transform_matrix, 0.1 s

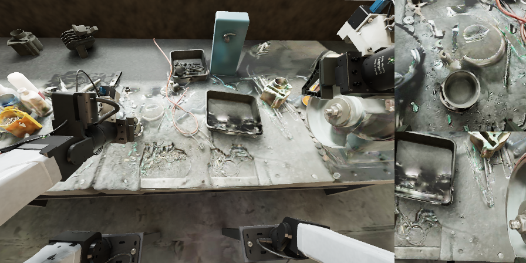R 279 -288 303, 46 1 -89, -1 -100 -1, 92. L 333 209 108, 69 -7 -72, -10 -100 1, 74. Camera 51 4 538, 50 -5 -86, -5 -100 3
right matrix: 0.889 -0.010 0.457 0.279 -0.014 -1.000 0.006 -0.288 0.457 -0.012 -0.889 0.303; gripper: 0.092
left matrix: 0.715 -0.098 0.692 0.333 -0.066 -0.995 -0.073 0.209 0.696 0.006 -0.718 0.108; gripper: 0.074

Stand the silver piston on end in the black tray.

left matrix: 0.713 -0.096 0.694 0.334 -0.066 -0.995 -0.069 0.208 0.698 0.003 -0.716 0.106
